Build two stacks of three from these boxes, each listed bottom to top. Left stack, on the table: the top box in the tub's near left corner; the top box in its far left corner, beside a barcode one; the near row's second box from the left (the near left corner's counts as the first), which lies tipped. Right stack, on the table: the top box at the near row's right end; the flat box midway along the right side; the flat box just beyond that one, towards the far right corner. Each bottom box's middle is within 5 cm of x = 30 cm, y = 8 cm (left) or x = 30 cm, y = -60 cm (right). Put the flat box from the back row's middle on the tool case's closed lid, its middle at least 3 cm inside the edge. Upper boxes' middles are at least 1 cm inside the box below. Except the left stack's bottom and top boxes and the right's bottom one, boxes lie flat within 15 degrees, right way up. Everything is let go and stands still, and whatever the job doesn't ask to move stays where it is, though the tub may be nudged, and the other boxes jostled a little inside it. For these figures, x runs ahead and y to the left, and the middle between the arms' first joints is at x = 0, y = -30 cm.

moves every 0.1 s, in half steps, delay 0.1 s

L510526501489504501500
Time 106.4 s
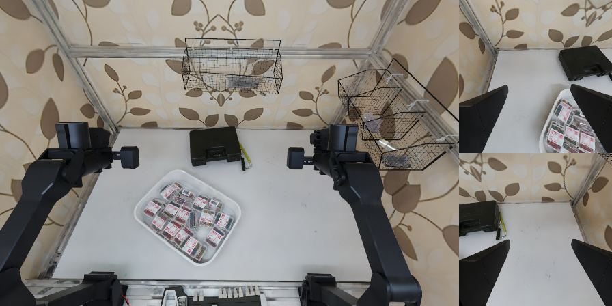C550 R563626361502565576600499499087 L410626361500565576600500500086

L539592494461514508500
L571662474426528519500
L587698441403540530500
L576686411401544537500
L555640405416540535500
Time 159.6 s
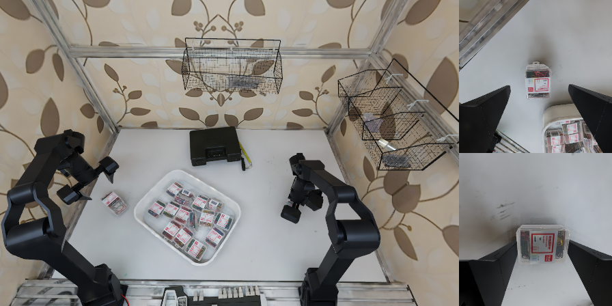C550 R559691344497600493455493411061 L381666348502600500560498580079

R501502498500500500519
R500502500500500500512
hold
hold
hold
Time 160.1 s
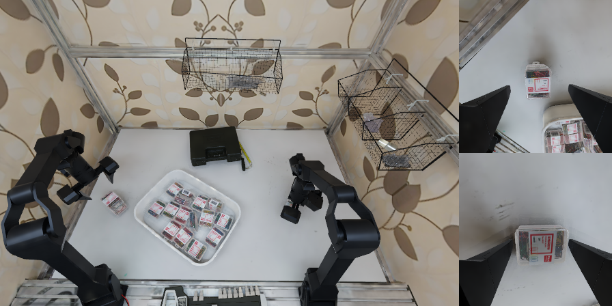C550 R558692344497600493455492411078 L381666348502600500560498580079

hold
R500488500
R500476500
R488456497502492501500
R478444490500482500500
R460446485500474500500
R449456480498470499500
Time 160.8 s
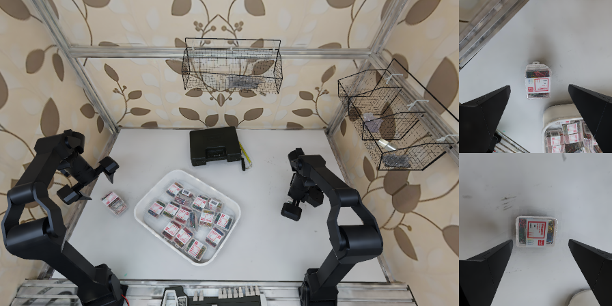C550 R555683343498600493462493408078 L381666348502600500560498580079

R449466480498472499500
R455468484498476499500
R475482491500486500500
R491494495
hold
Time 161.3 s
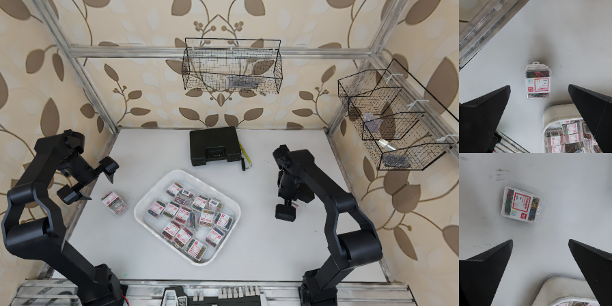C550 R546676340499600491480491402078 L381666348502600500560498580079

hold
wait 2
R494498500500496500500
R468496504500484500500
R432492505498466499500
R400490502498450499500
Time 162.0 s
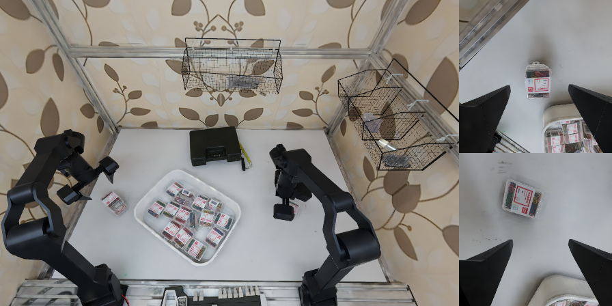C550 R541675340499600492488492401078 L381666348502600501560498580079

R376488491498438499500
R359488478498430499500
R349490459496424499500
R348492440496424499500
R357494424496426499500
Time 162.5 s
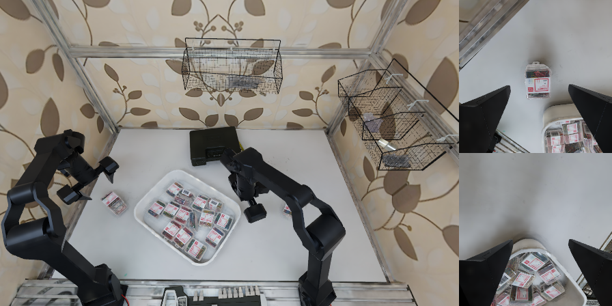C550 R509673335505599490544489411078 L381666348502600501560498580079

R373496418496432499500
R398498418496442499500
R427500433498458499500
R456500457500474500500
R482498483500490500500
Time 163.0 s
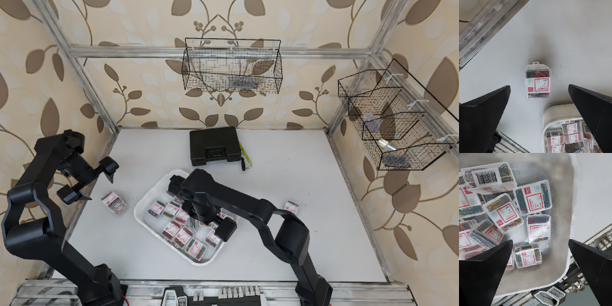C550 R483673317510599491581487443078 L381666348502600501560498580079

R497498497
hold
hold
hold
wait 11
R501508502500500500482
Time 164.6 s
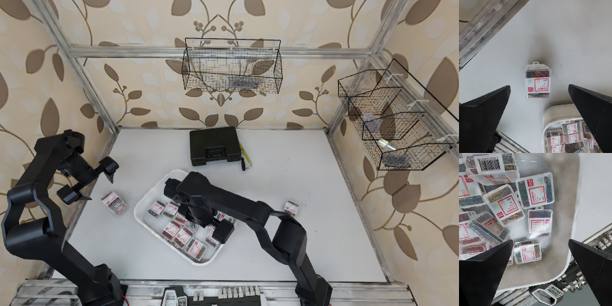C550 R481673316510599491582487445078 L381666348502600501560498580079

R503516503500500500482
R504520501500500500493
R502520501500500500508
R502520499
R504518501
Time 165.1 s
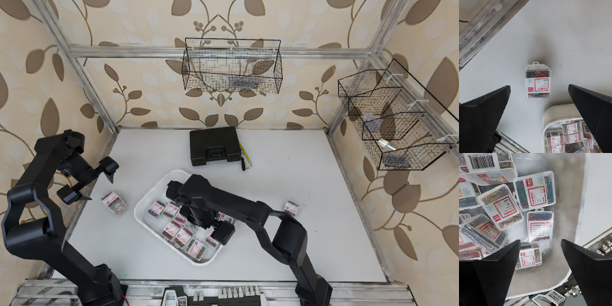C550 R482677316511599491582486445058 L381666348502600501560498580079

R502520501
R501518498
R502518499
R502520501
R502518499
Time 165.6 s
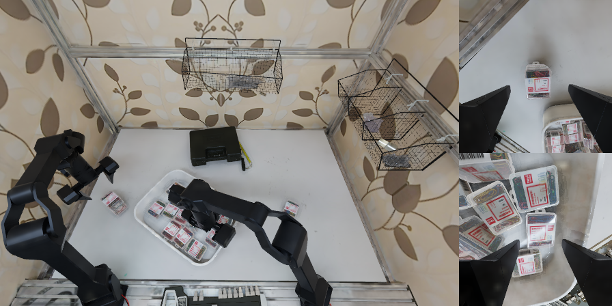C550 R483681316511599491582486445059 L381666348502600501560498580079

R502518499
R502512499
R502510501
R502512501
R501512498
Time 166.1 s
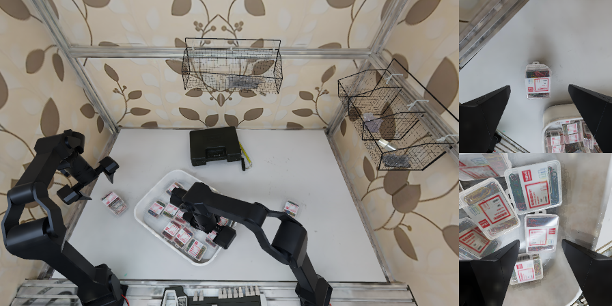C550 R483685315511599491582486445059 L381666348502600501560498580079

R500508500
R502508501
R501510498
R502510499
R500508500
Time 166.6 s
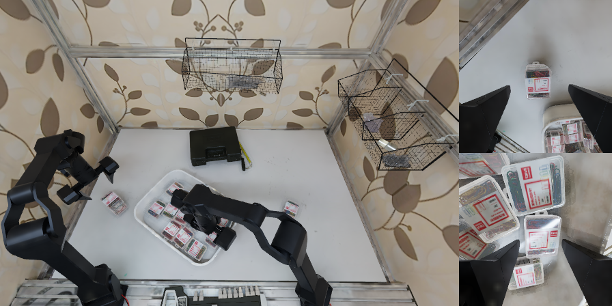C550 R483687315511599491582486445059 L381666348502600501560498580079

R501508498
R501506498
R502508501
R502508501
R500510500
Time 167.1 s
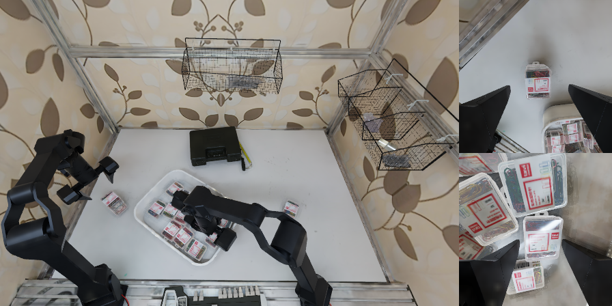C550 R484689315511599491582486445059 L381666348502600501560498580079

R502508501
R502508501
R502508499
R500508500
R500506500
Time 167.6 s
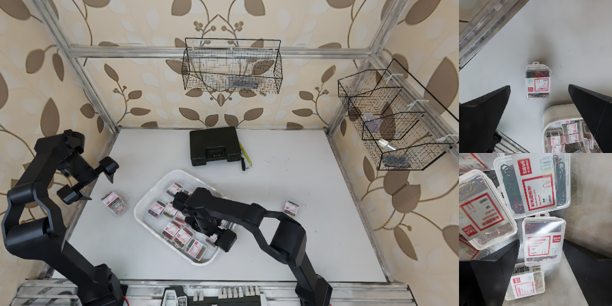C550 R484691315511599491582486445059 L381666348502600501560498580079

hold
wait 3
R502500499500500500481
R500498500500500500481
R500498500500500500491
R499500502500500500493
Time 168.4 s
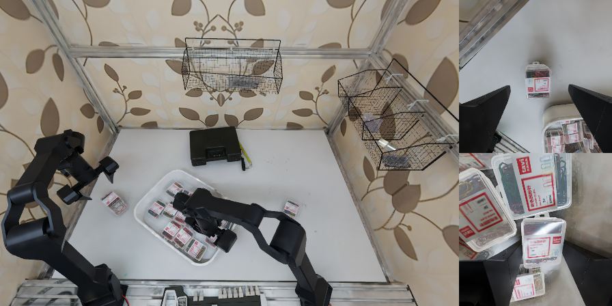C550 R484691315511599491582486445048 L381666348502600501560498580079

R500500500500500500493
R501500498500500500493
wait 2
R502488501
R500476500
R498440499
R498412499
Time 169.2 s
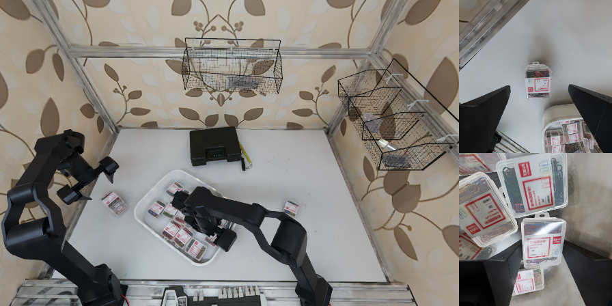C550 R484688315511599491582486445048 L381666348502600501560498580079

R515404506
R532412513501496502490
R558430522
R572442526502494501504
R564458524
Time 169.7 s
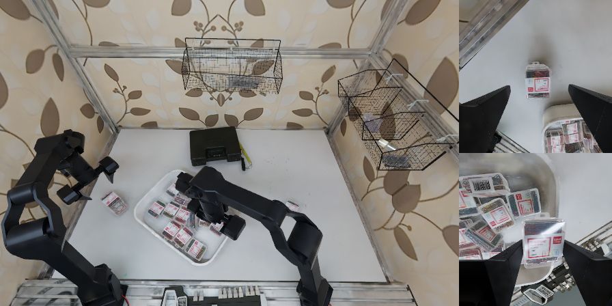C550 R491667318510599492583487446047 L381666348502600501560498580079

R551468518499496502500
R525484507
R508494502
hold
hold
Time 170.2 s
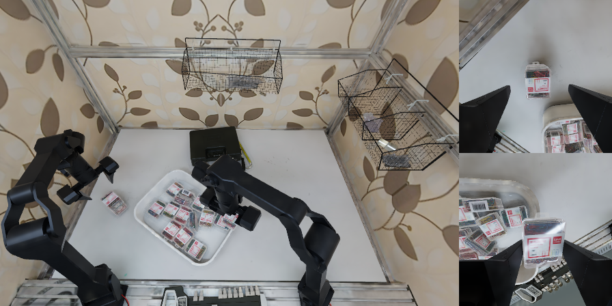C550 R500662321510599492585488449047 L381666348502600501560498580079

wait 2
R506502508
R523508523500498500500
R551520543501498498500
R576530558501496498500
R598538566501494496500
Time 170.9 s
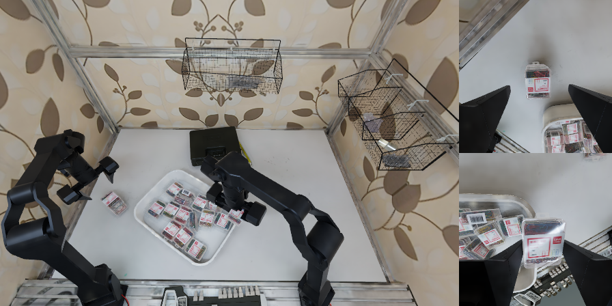C550 R506664327509599491585488449047 L381666348502600501560498580079

R615544564499494496500
R628546555499494498500
R636546541497494497500
R634544526497494497500
R622540510497496497500
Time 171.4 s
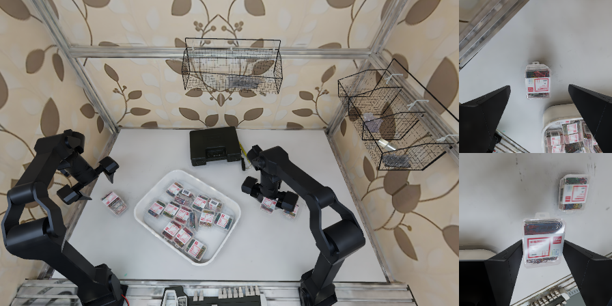C550 R537675340511599490587486453047 L381666348502600501560498580079

R602534499497496497500
R576526496
R545516496498498499500
R518506496
R504500499
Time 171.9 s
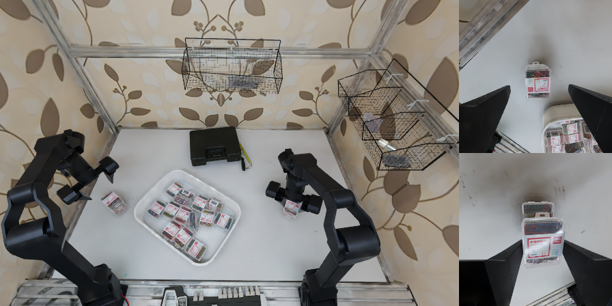C550 R556682340512599488588484455047 L381666348502600501560498580079

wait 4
R501502502
R502502507
R504504507
R505504505
R503504505
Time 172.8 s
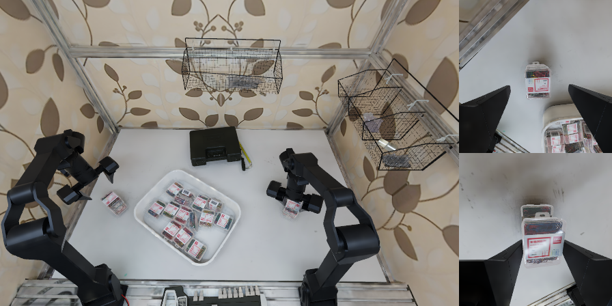C550 R557682341512599488588484456047 L381666348502600501560498580079

R504504507
R504504507
R504502507
R503504505
R503506505
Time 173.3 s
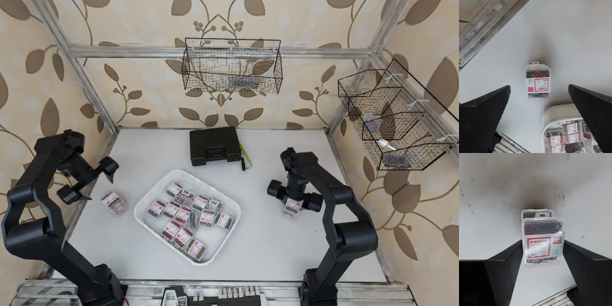C550 R558683342511599488588484456047 L381666348502600501560498580079

R504506507
R504504507
R503506503
R502508501
R500510500
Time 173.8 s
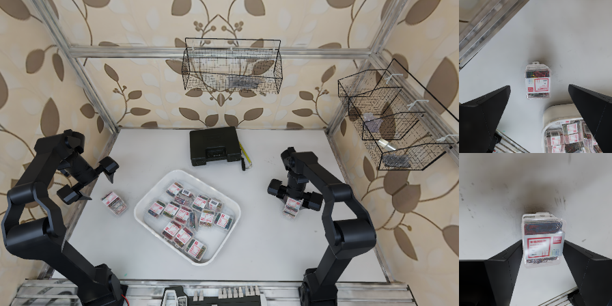C550 R558684344511599488588485456047 L381666348502600501560498580079

R501508498
R501508498
R502508499
R501510498
R501510498
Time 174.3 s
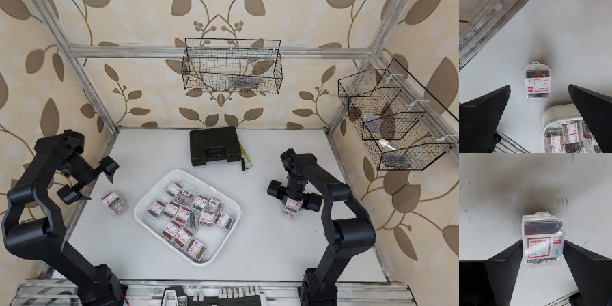C550 R558686344511599488588485456047 L381666348502600500560498580079

R500500500
R500500500
hold
hold
hold
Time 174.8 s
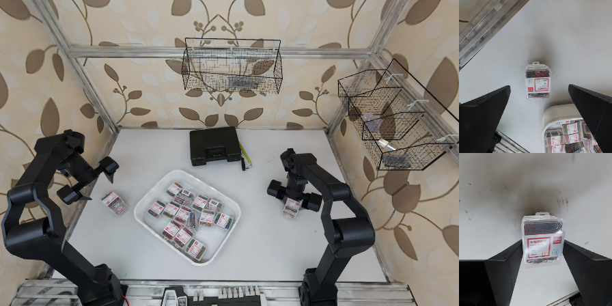C550 R558686344511599488588485456047 L381666348502600500560498580079

hold
R500502500502500501518
R500500500502500501518
R500488500500500500511
R500476500
R479450494499486502500
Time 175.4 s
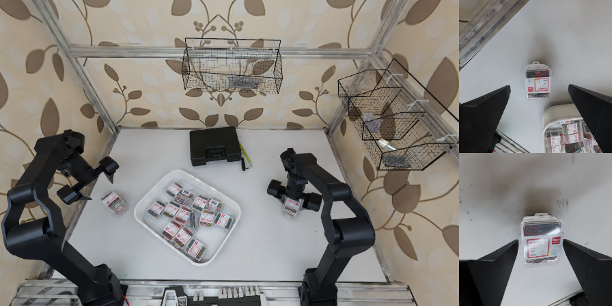C550 R558685344511599489588485456063 L381666348502600500560498580079

R456430492501470504500
R451440491501466504500
R455462490499472502500
R474484495502486501500
R490494497
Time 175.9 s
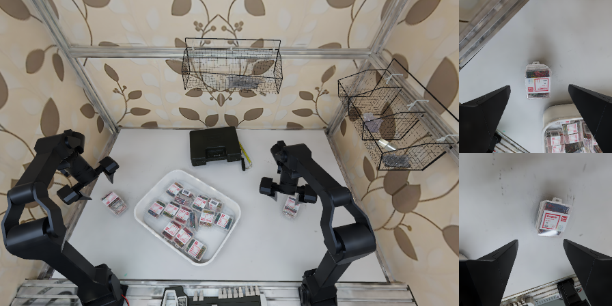C550 R549673343511599490596486475063 L381666348502600500560498580079

hold
hold
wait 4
R491500502498494499500
R471498507499478502500
R444498508499458504500
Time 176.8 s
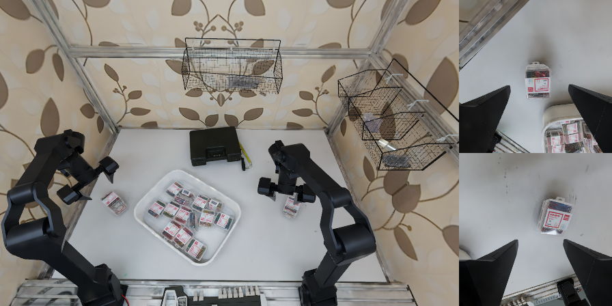C550 R547673343511599491597487479063 L381666348502600501560498580079

R415498506498440508500
R394498502498424508500
R377498494498414508500
R370500482498408508500
R369500471498408508500
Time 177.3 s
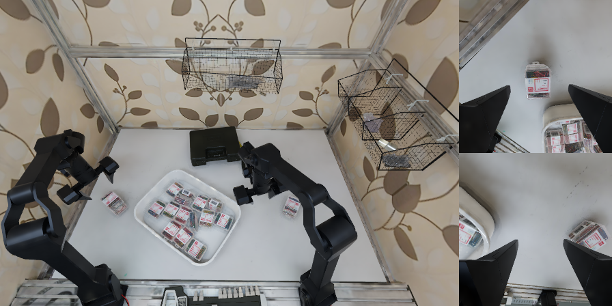C550 R523673343509599496592493538063 L381666348502600501560498580079

R372502459496410507500
R383500456498418508500
R403502453498430506500
R428502460498446506500
R457502474499468504500
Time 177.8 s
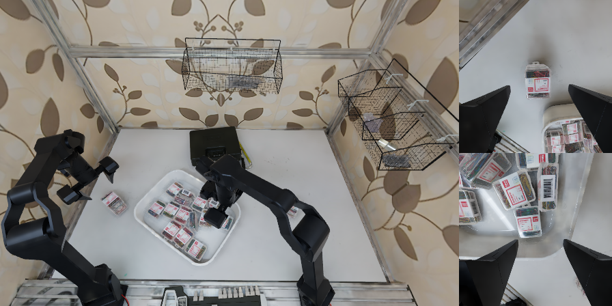C550 R495673333504600497545500589063 L381666348502600501560498580079

R484500491500488500500
R496500501
hold
hold
hold
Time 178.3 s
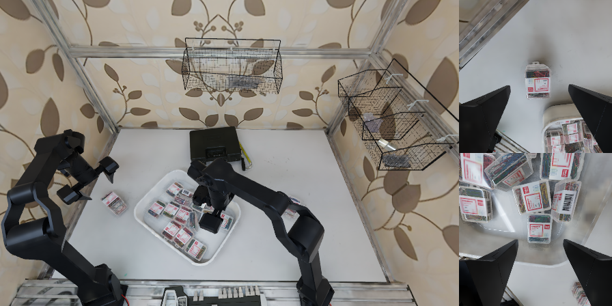C550 R491673331504600497536501593063 L381666348502600501560498580079

R500502500
R501508498
R503510497
R502510499
R500508500500502500500
R501508498
R501510498
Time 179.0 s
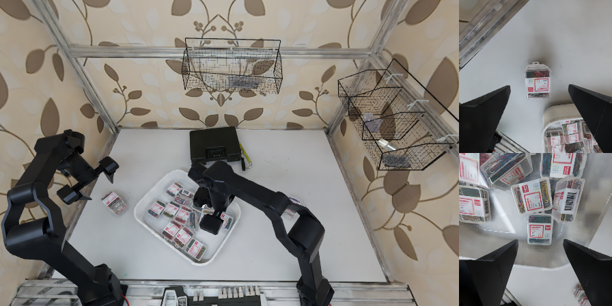C550 R491675331504600497537501593063 L381666348502600501560498580079

R502510499
R500508500
R500508500
R500508500500502500500
R502510501
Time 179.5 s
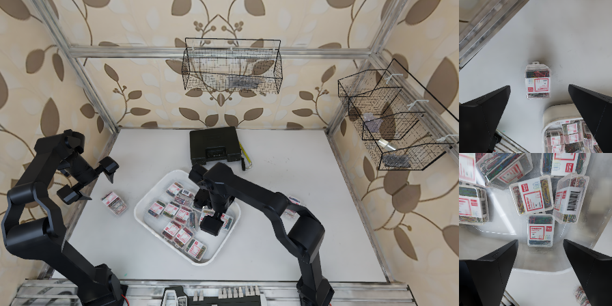C550 R491678330504600497537501593063 L381666348502600501560498580079

R502510499
R500510500
R500510500
R500510500
R502510499
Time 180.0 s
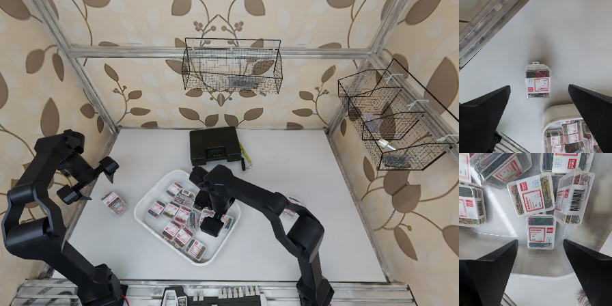C550 R491680330504600497538501592063 L381666348502600501560498580079

R500510500
R500510500
R500510500
R501510498
R500510500
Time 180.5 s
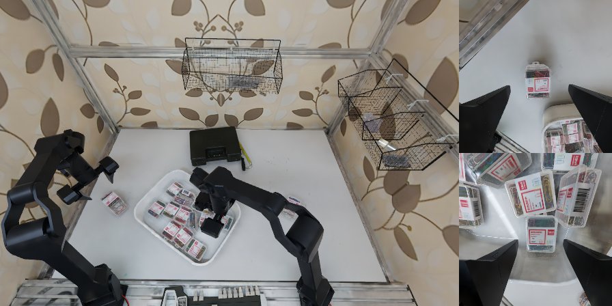C550 R491682330504600497538501592063 L381666348502600501560498580079

R500510500
R500510500
R502510501
R502510501
R501510498
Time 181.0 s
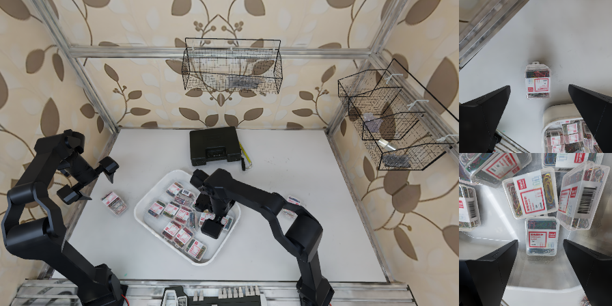C550 R491684330504600497538501592063 L381666348502600501560498580079

R501510498
R500510500
R500510500
R501510498
R500510500
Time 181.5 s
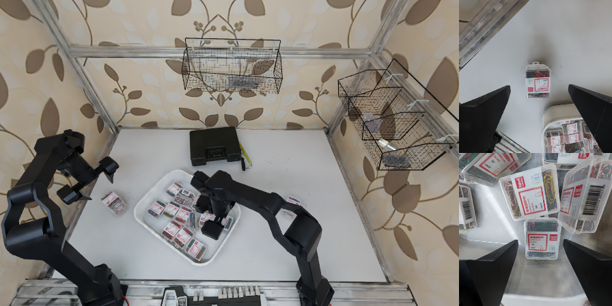C550 R492687330504600497538501592063 L381666348502600501560498580079

R500510500
R502510501
R502510501
R502510499
R502510499
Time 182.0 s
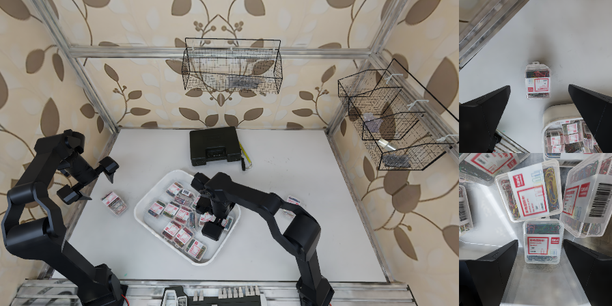C550 R492689330504600497538501592063 L381666348502600501560498580079

R500510500
R500510500
R501506498
hold
hold
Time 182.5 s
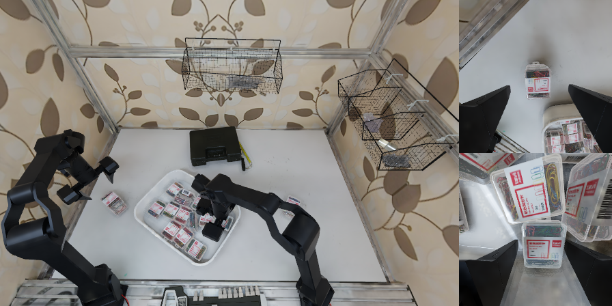C550 R492691330504600497538501592063 L381666348502600501560498580079

hold
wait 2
R500500500500500500477
R500500500500500500477
R499498502500500500489
R499500502500500500493
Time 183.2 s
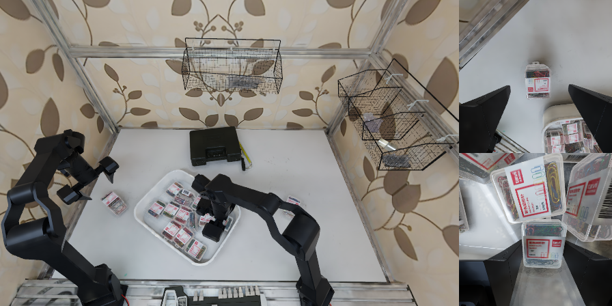C550 R492691330504600497538501592047 L381666348502600501560498580079

R500500500500500500493
R500500500500500500493
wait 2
R498488499
R500476500
R500448500
R500428500
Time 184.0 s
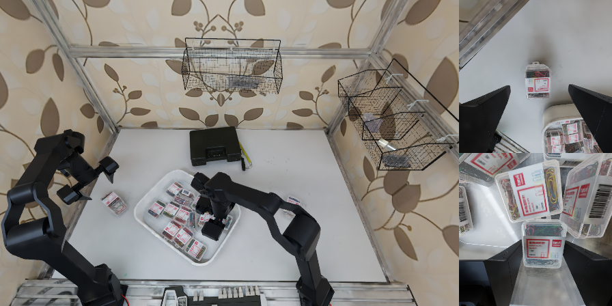C550 R491688330504600497538501592047 L381666348502600501560498580079

R506420502499510502490
R514422502499522502490
R528442505499526502504
R540460507500524500500
R528482505500514500500
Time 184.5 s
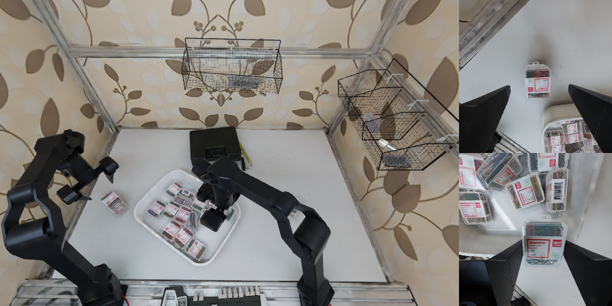C550 R495670331503600497550501586047 L381666348502600501560498580079

R510496501
hold
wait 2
R509502505500506500500
R534502520500524500500
R568506539498550501500
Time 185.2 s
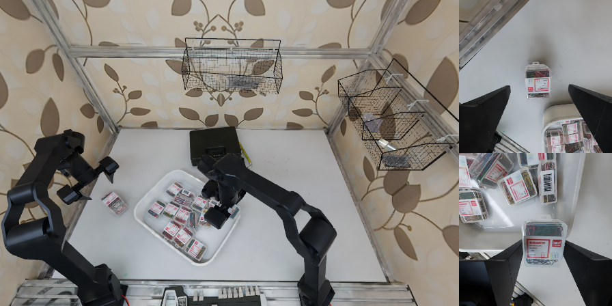C550 R499669332503600497556501583047 L381666348502600501560498580079

R601510548498572501500
R626514548498588501500
R640514540498598501500
R646518527497600503500
R642518511497598503500
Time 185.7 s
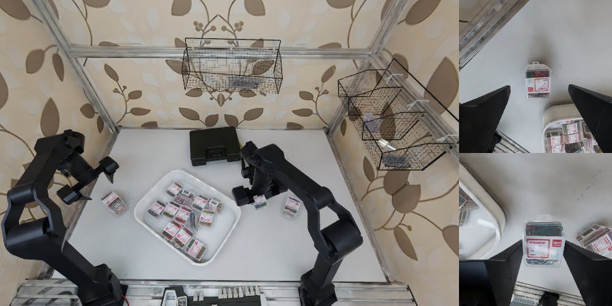C550 R528672343499600495596502527047 L381666348502600501560498580079

R631516500497594503500
R608514490499582502500
R580512486499562502500
R548508490499536502500
R518504495500514500500
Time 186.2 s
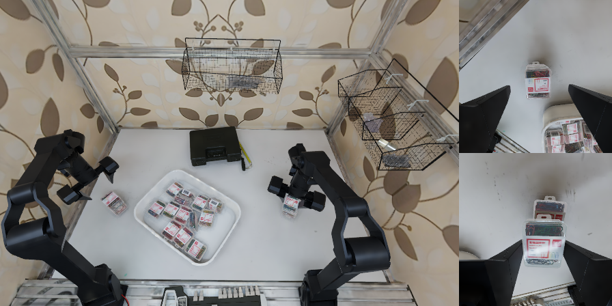C550 R555675341495600495591503459047 L381666348502600501560498580079

hold
hold
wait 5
R501500504
R504502507
R504502509
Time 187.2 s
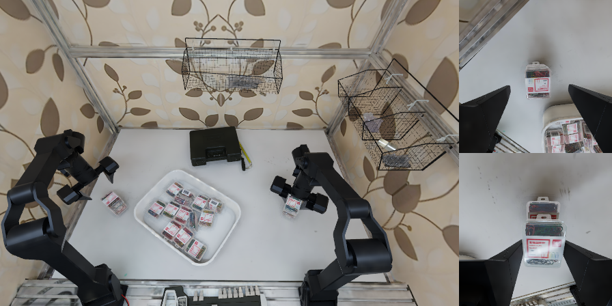C550 R556676341494600496590503456047 L381666348502600501560498580079

R504504507
R504502509
R504502509
R504502507
R502502507
